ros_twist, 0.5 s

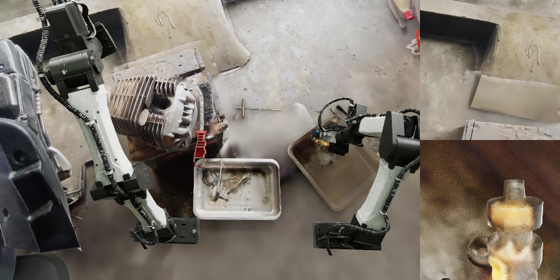R 347 -327 -312, 0 14 -99, 99 -17 -3, 66. L 471 442 235, 67 25 -70, 44 -89 11, 38. Camera 75 132 880, 22 3 -97, 3 -100 -2

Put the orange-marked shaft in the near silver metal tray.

right_twist: {linear: {x: 0.001, y: 0.001, z: -0.018}, angular: {x: 0.00, y: 0.00, z: 0.01}}
right_gripper: {position: 0.066}
left_twist: {linear: {x: 0.000, y: 0.000, z: 0.000}, angular: {x: 0.00, y: 0.00, z: 0.00}}
left_gripper: {position: 0.037}
